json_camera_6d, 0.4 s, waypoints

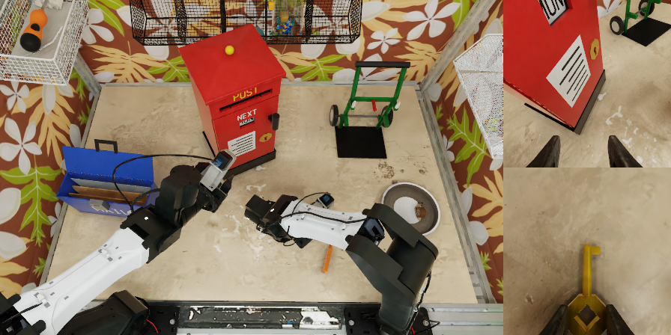R 155 153 863, 47 7 88, 59 71 -37, 33. L -71 13 752, 45 -44 78, 77 63 -9, 45. Camera 855, -2 -45 -89
{"right": {"position": [0.155, 0.153, 0.863], "rotation": [0.656, -0.696, -0.292, 0.593, 0.715, -0.371], "gripper": 0.033}, "left": {"position": [-0.071, 0.013, 0.752], "rotation": [0.449, -0.640, -0.624, 0.774, 0.627, -0.087], "gripper": 0.045}}

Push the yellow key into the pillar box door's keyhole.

{"right": {"position": [0.145, 0.119, 0.816], "rotation": [0.713, -0.674, -0.191, 0.623, 0.735, -0.267], "gripper": 0.026}, "left": {"position": [-0.071, 0.013, 0.752], "rotation": [0.449, -0.639, -0.624, 0.774, 0.627, -0.086], "gripper": 0.045}}
